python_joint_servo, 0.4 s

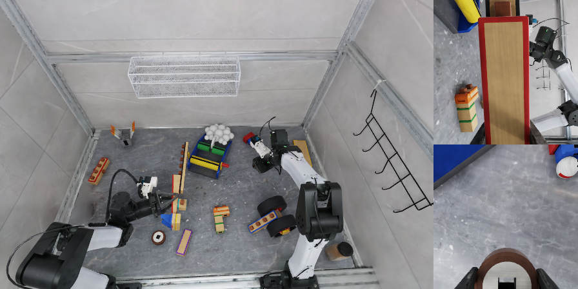R joints 1 109 82 -36 -14 -27, 457 -258 89, 42 25 -87, 51 -86 0, 51. L joints -15 90 19 60 54 -76, 284 92 138, 37 -93 -10, -5 -12 99, 31. Camera -67 -30 912, 61 -4 -79, -5 -100 2
right.servo_j([0.015, 1.906, 1.428, -0.634, -0.250, -0.466])
right.gripper.move(0.051)
left.servo_j([-0.253, 1.570, 0.332, 1.054, 0.939, -1.326])
left.gripper.move(0.031)

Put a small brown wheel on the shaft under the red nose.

right.servo_j([0.056, 1.724, 1.280, -0.690, -0.299, -0.549])
right.gripper.move(0.010)
left.servo_j([-0.240, 1.635, 0.323, 1.160, 0.962, -1.306])
left.gripper.move(0.000)
